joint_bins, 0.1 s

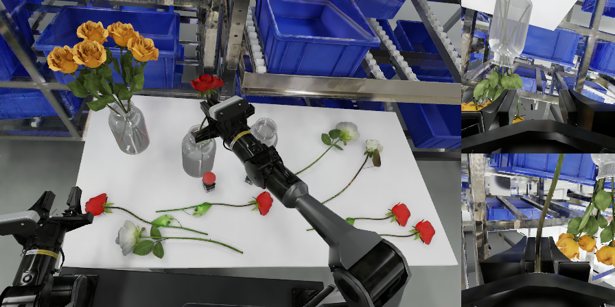R joints 38 98 -69 3 -10 -3, 417 22 305, 79 58 -20, -60 80 -3, 5. L joints 4 11 -9 7 17 -19, 189 325 211, 96 13 -24, -18 96 -22, 48. Camera -2 15 845, 48 -9 -88, 5 -99 13

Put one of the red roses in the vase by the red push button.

128 128 129 123 128 133 0 128 128 128 128 128 128 144
